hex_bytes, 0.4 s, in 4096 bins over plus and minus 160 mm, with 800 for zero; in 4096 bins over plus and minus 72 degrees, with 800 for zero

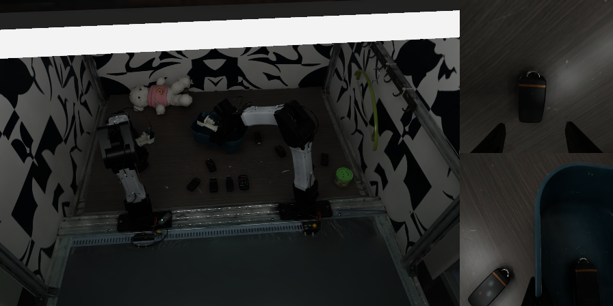R -77 1049 988, -52 82 25, 40 -3 92, 4. L -381 1083 895, 9 99 7, 82 -3 -57, 60. Camera 1138, 0 75 66, 100 0 0

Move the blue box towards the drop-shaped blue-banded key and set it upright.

6A57818E18157D97E8FFF81080E7FF8018077F9582
